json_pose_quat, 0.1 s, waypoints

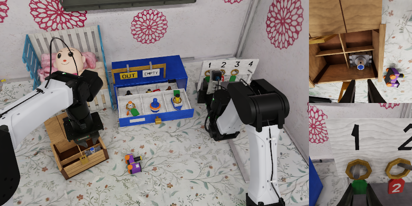R 520 -329 83, 99 -15 -2, -15 -99 0, 21. L 309 130 102, -2 0 -100, 25 -97 -1, 21. Camera -119 2 745, 65 -12 -76, -18 -98 0
{"right": {"position": [0.520, -0.329, 0.083], "rotation": [0.052, 0.710, -0.054, 0.700], "gripper": 0.021}, "left": {"position": [0.309, 0.130, 0.102], "rotation": [0.001, -0.992, -0.125, 0.009], "gripper": 0.021}}

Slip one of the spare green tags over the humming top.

{"right": {"position": [0.488, -0.322, 0.113], "rotation": [0.051, 0.712, -0.052, 0.698], "gripper": 0.009}, "left": {"rotation": [0.000, -0.992, -0.129, 0.008]}}
